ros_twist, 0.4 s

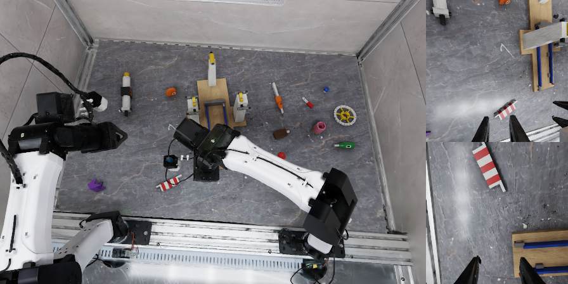R 190 53 112, -5 19 -98, 100 8 -4, 45. L 251 286 197, 39 -35 -85, 8 -91 41, 22. Camera 23 20 829, 34 1 -94, 6 -100 1

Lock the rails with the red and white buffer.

right_twist: {linear: {x: -0.011, y: 0.088, z: -0.046}, angular: {x: 0.09, y: -0.03, z: 0.44}}
right_gripper: {position: 0.046}
left_twist: {linear: {x: 0.000, y: 0.000, z: 0.000}, angular: {x: 0.00, y: 0.00, z: 0.00}}
left_gripper: {position: 0.020}
